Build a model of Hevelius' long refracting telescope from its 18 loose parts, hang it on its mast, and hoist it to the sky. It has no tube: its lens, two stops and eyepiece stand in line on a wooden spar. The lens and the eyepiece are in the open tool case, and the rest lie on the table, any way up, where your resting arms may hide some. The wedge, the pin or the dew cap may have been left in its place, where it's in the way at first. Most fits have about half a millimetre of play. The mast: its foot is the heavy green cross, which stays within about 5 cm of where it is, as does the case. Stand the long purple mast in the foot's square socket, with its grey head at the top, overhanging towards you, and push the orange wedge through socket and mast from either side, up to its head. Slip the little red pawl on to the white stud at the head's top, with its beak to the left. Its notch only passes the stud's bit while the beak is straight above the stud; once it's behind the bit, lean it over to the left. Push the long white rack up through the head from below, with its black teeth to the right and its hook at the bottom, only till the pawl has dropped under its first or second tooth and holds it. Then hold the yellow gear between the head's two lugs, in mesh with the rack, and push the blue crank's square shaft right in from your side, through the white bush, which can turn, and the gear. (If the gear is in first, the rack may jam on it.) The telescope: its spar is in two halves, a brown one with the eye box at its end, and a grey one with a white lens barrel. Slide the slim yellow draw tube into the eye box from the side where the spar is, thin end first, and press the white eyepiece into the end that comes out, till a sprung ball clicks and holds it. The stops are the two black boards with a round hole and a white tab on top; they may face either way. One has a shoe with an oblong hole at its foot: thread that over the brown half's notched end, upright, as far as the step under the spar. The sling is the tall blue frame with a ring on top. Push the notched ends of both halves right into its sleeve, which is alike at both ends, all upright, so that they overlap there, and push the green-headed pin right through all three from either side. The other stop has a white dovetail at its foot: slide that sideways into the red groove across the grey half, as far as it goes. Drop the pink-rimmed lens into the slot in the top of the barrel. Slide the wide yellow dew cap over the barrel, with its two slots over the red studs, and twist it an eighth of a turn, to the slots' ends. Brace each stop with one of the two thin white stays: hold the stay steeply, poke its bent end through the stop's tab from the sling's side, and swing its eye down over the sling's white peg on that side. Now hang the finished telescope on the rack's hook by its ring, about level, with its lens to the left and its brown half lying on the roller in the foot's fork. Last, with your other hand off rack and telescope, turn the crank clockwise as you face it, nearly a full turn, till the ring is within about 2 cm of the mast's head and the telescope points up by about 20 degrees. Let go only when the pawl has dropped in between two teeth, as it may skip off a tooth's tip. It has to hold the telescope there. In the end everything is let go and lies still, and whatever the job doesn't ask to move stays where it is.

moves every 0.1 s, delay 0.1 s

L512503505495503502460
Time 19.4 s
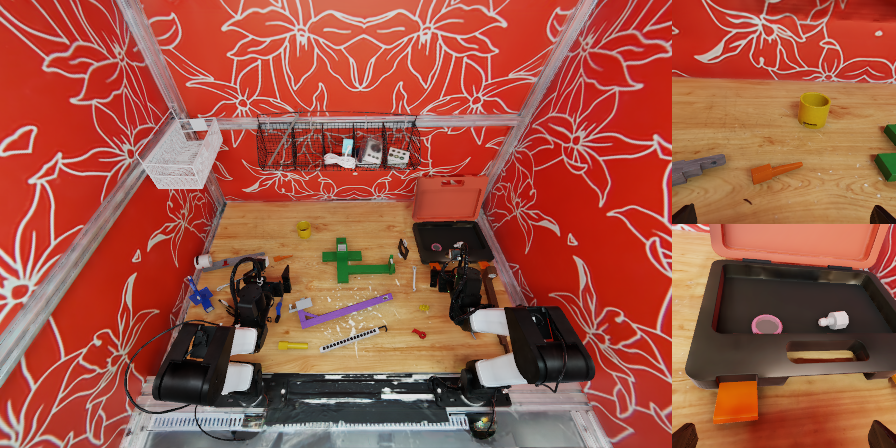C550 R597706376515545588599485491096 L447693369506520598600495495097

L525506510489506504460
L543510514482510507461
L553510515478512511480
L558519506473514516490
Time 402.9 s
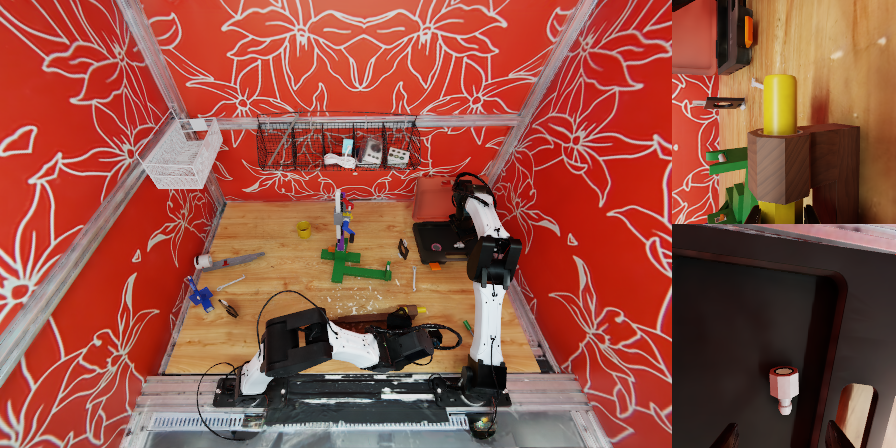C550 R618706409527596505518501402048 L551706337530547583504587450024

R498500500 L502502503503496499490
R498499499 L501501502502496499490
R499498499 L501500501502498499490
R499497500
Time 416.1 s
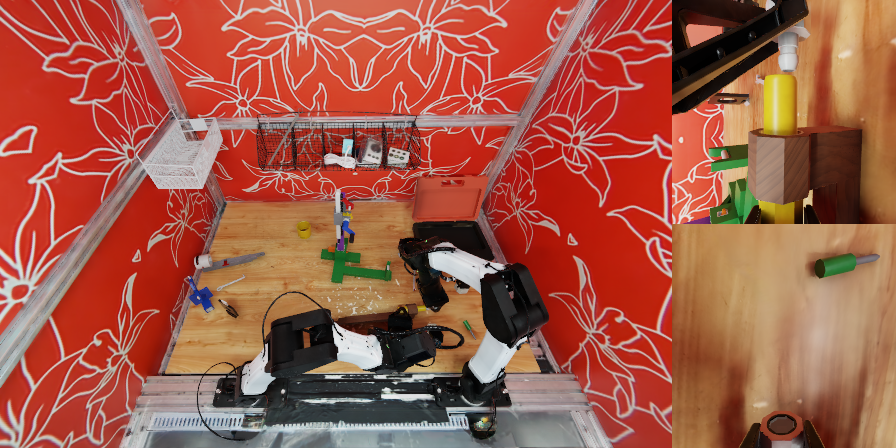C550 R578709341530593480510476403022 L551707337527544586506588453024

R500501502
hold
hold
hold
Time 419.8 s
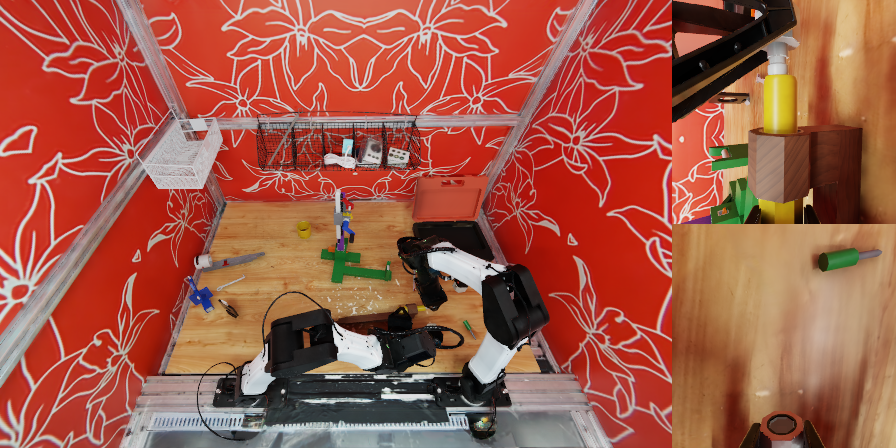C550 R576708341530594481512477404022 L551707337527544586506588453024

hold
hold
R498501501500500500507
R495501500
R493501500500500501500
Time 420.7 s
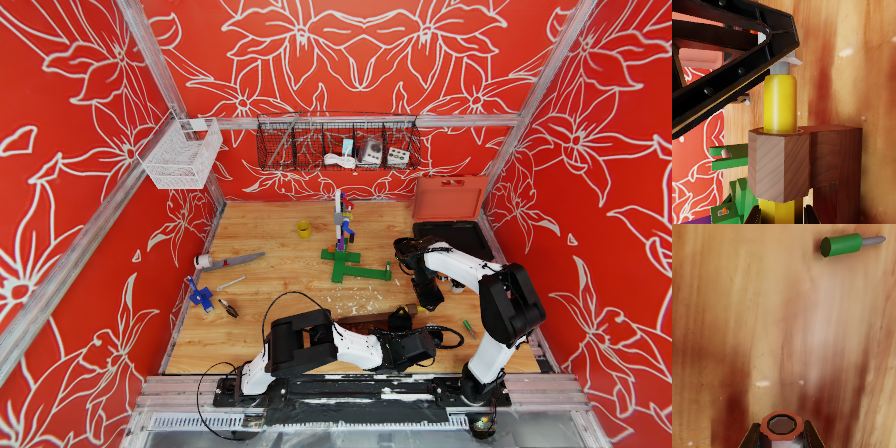C550 R574708341529594481512476404022 L551707337527544586506588453024

R490500500
R490500499
R491500499
R492500500
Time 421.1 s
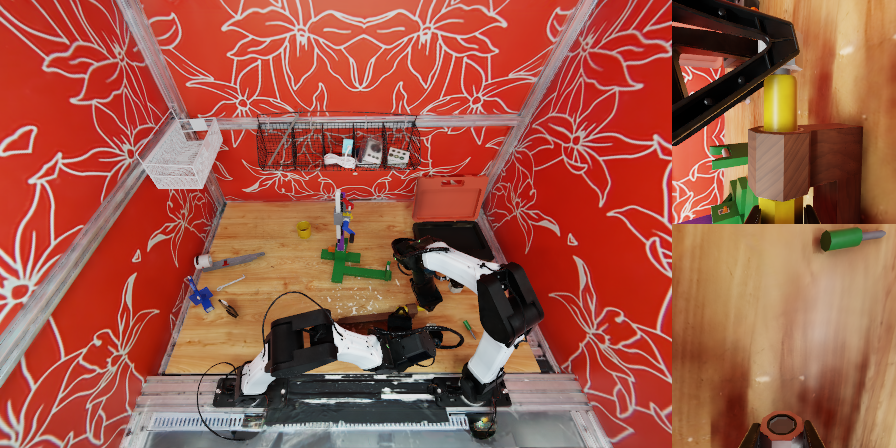C550 R572708341529594481513476404022 L551707337527544586506588453024

R496500500
R496500500
R496500500
R495500500
R496500500
R496500500
R496500500
R496500500
R497500501
R497500500
R497500500
R497500501
R497500500
R497500500
R498500500
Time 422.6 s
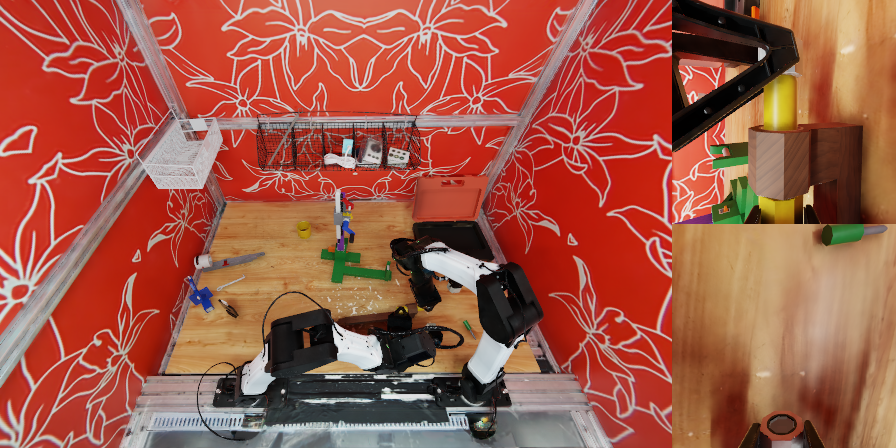C550 R572708341529594481512477403022 L550707338526543586506588454024

R498500500
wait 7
R500501500
R501503501500502500500
R500503501501501499500
R499504501
R499504501
R499504501
R500504501
R500504501
R500504501
R500504501
R500504500
R500504500
R500504501
R500504500
R500504500
R500504501
R500504500
R500504500500500499514
R500504500500500499512
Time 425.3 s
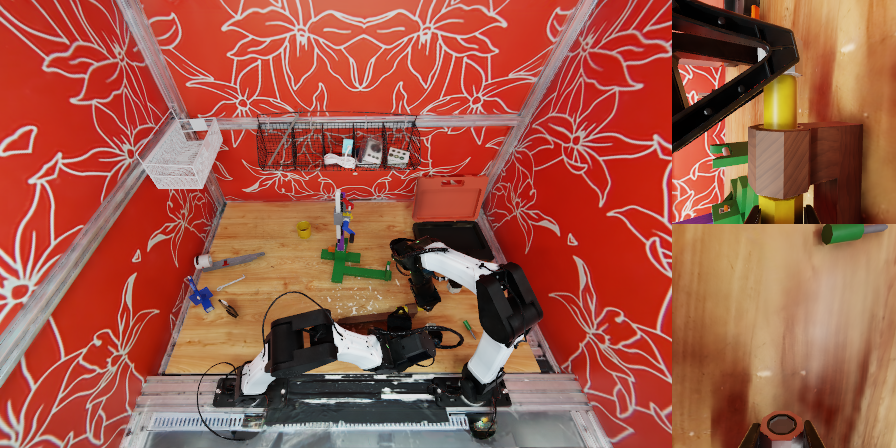C550 R570709341527594481512477403027 L551707337527544586507588453024

R504503501500500497507
R515501502500501493500 L497500501
R515501501500501493500 L496500502
R514500502500501493500 L497500501
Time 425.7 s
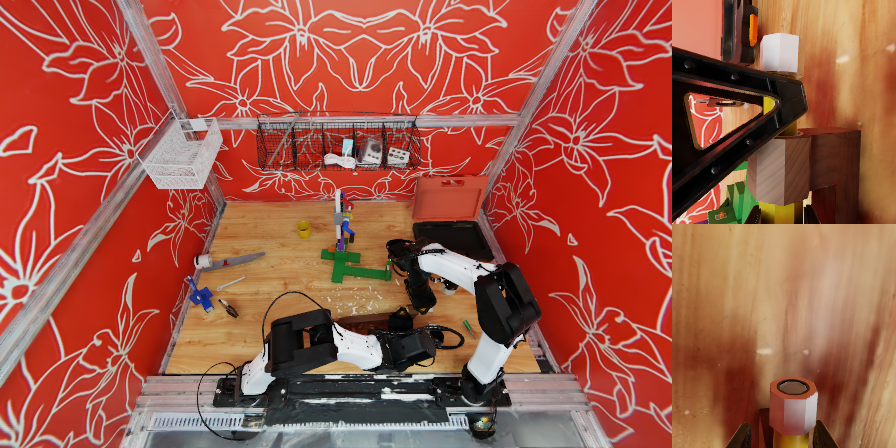C550 R567710340525595481513477404034 L552707337529544585507588452024

R511489504501498494500 L497500501
R507479506502496496500 L497500501
R508471508505488496500 L497500501
R511466510507480497500 L497500501
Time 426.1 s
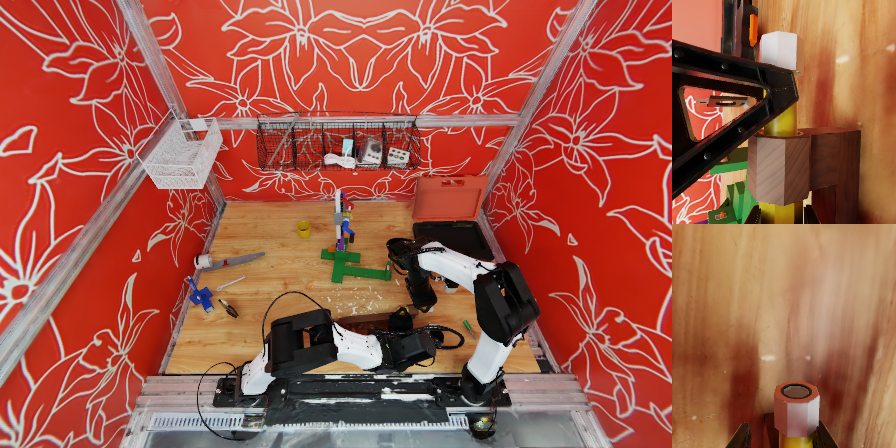C550 R568707342527594482513477404034 L552707337529544585507588452024

R513469509509477497500 L497500501
R515471509509476496500 L497500501
R511479505506482497500 L497500501
R507488501503488497500 L497500501
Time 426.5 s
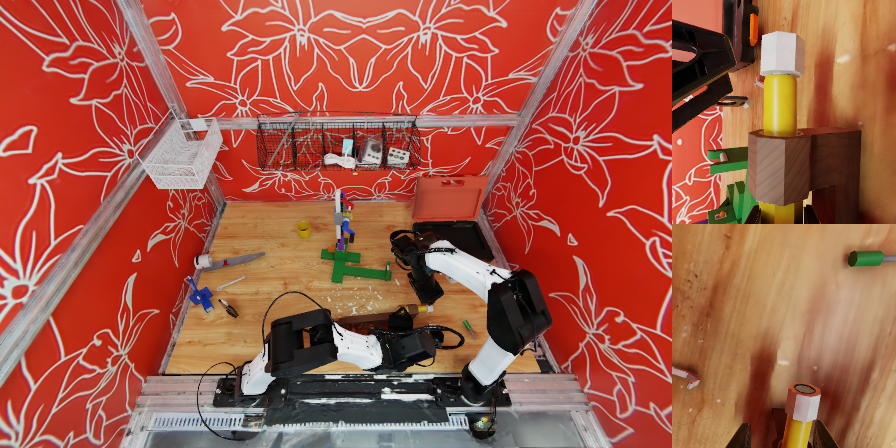C550 R571700345531595495530486406034 L552707337529544585507588452024

R505493499501492498500 L497500501
R503494498501494498500 L498500501
R502495497501495499500 L498500501
R502495497501496499500 L498500501
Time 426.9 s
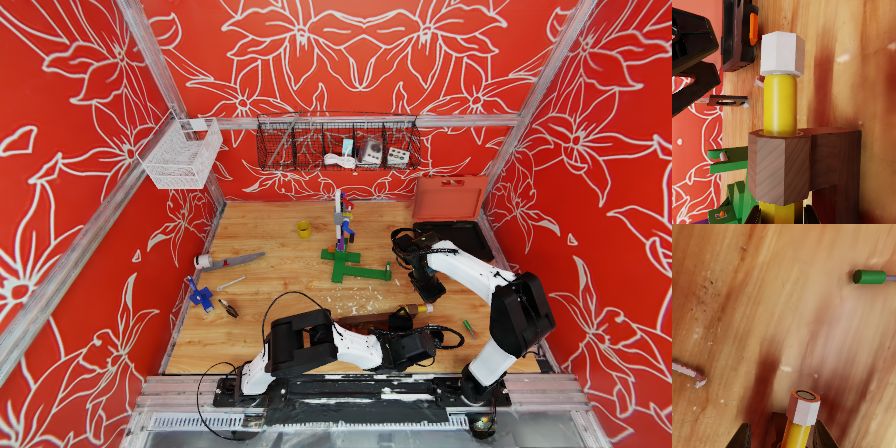C550 R572700346532595497534485407034 L551707337528544585507588453024

R502495497500497500500
R501496499
R501498498
hold
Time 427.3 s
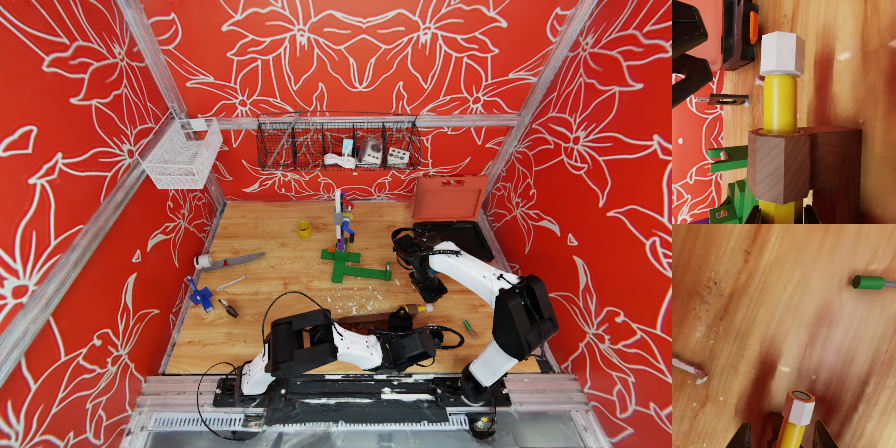C550 R573699345532595498536486408034 L551707337528544585506588453024

hold
L500500500499500500514
L500500500499500500513
L500500500499500500510
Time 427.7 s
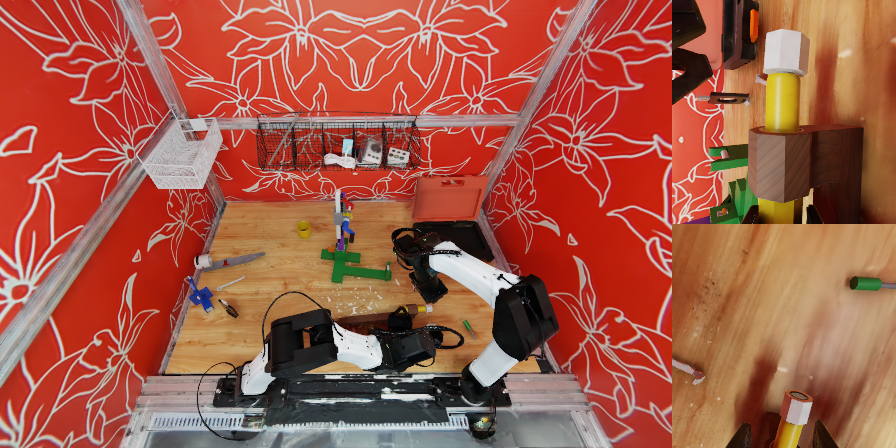C550 R573698345533595498536485408034 L551707337527544586506588453035

L502499500
L503499500
L503499499
L497494489499500498500
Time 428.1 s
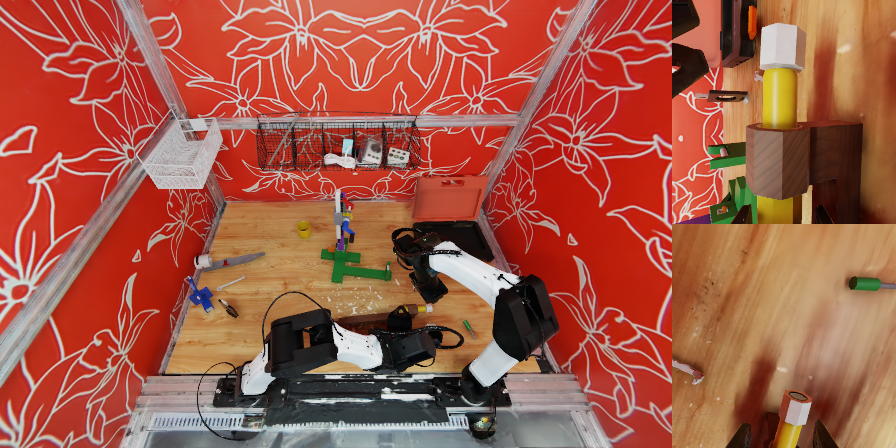C550 R573698345533595498536485408034 L551707337526544586506588453036

L491489480499499498500
L471484490495490493500
L453484505491481490500
L434490521489474488500
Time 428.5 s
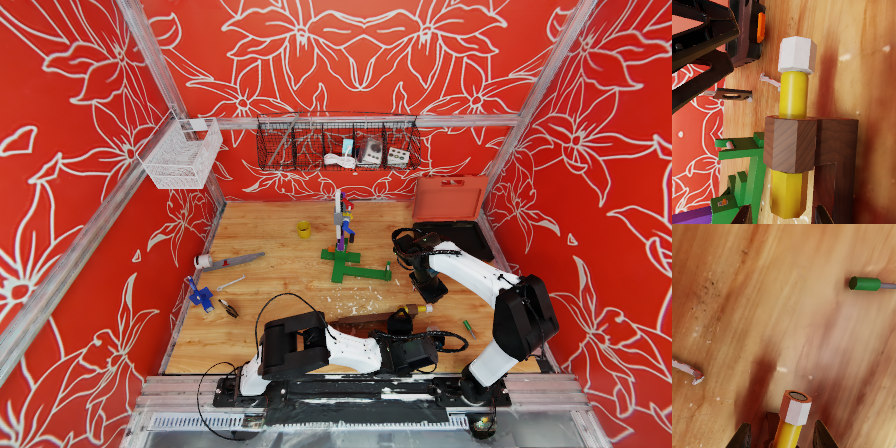C550 R573698345533595498536485408034 L548701333527545585516585450036

L423498531487469488500
L417505530487468489500
L418507525487469489500
L419508517487470488500
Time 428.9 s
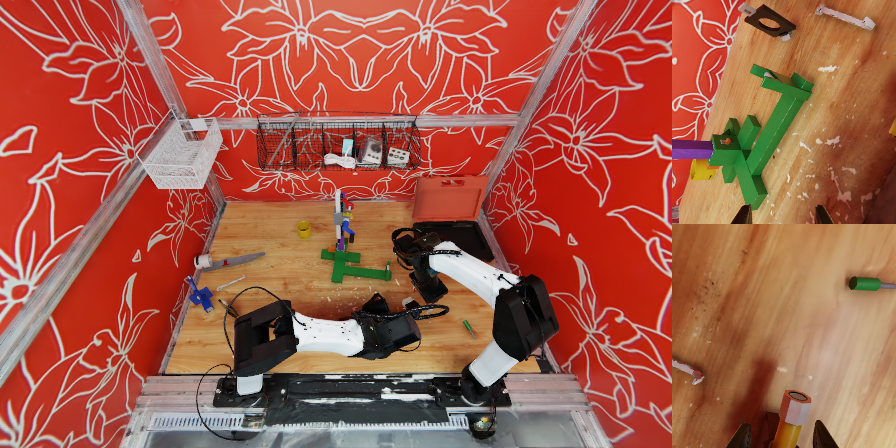C550 R573698345533595498536485408034 L526695344507551586547574452036

L419508513487470487500
L419509508488470486500
L419510504488470486500
L419512499489469486500
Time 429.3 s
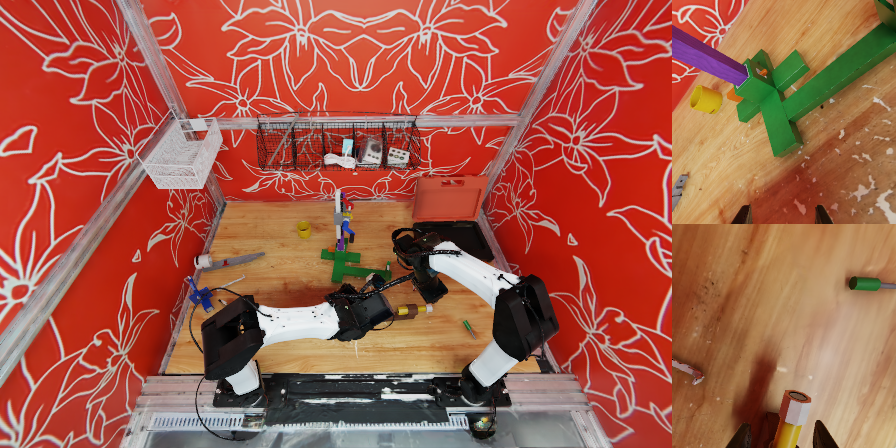C550 R573698345533595498536485408034 L502692350490559580573559466036

L420512496489469486500
L420514492489468486500
L420514488489467486500
L421515483490466486500
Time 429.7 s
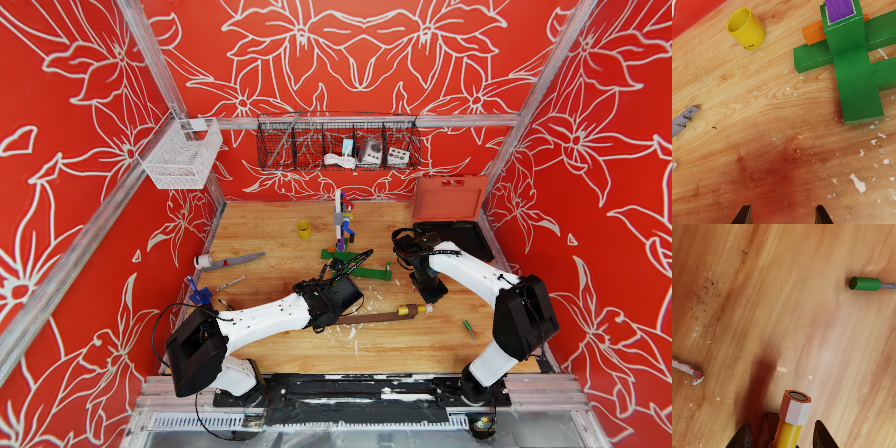C550 R573698345533595498536485408034 L478690351476566571591541492036

L423516479490465485500
L425517474491464485500
L428518471491463485500
L434519467491463485500
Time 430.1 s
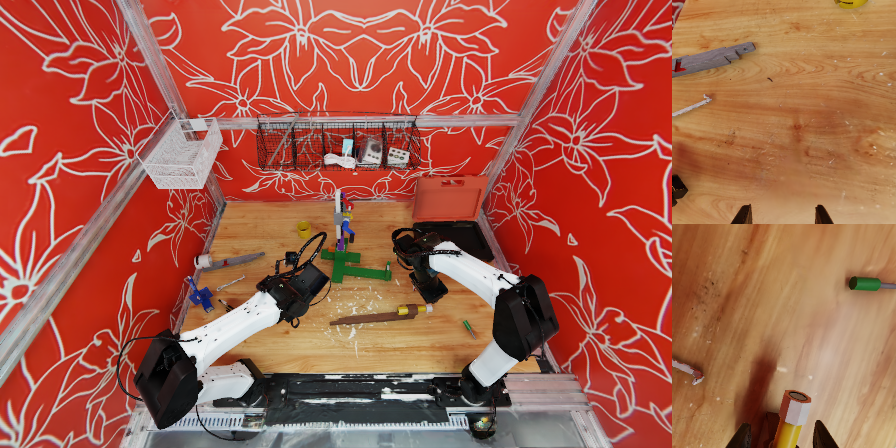C550 R573698345533595498536485408034 L454689348465573558593521530036

L438520464491462485500
L446520463492463485500
L451521462492463485500
L462521465493466486500
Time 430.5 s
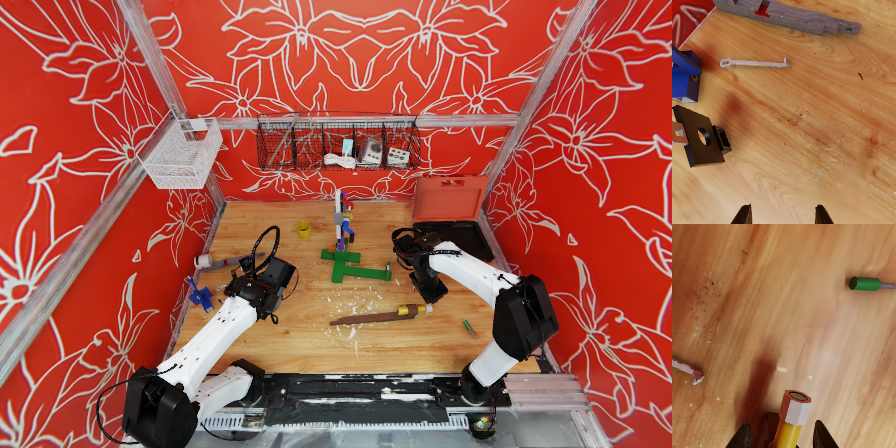C550 R573698345533595498536485408034 L435690340457580542574505567036

L469521469493469487500
L478525477493477489500
L481528484493482492500
L490526488493490494500
